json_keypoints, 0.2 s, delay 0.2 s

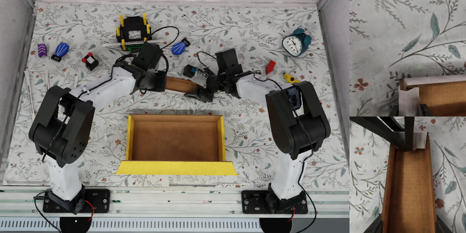R 381 -44 13, 15 75 -64, 98 -19 0, 51. L 397 63 24, 34 -27 -90, -20 -96 21, 19. Camera -6 11 867, 31 -1 -95, 1 -100 1
{"right": {"points": [363.6, -133.9, 90.5, 346.3, -36.9, 13.4, 415.9, -50.4, 13.2]}, "left": {"points": [356.4, 95.3, 132.2, 393.3, 44.5, 28.2, 401.1, 82.1, 19.9]}}

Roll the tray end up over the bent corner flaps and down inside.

{"right": {"points": [363.7, -133.9, 90.4, 347.9, -37.2, 13.4, 414.0, -50.0, 13.2]}, "left": {"points": [346.9, 75.6, 125.3, 397.2, 49.5, 18.5, 403.0, 78.8, 18.3]}}
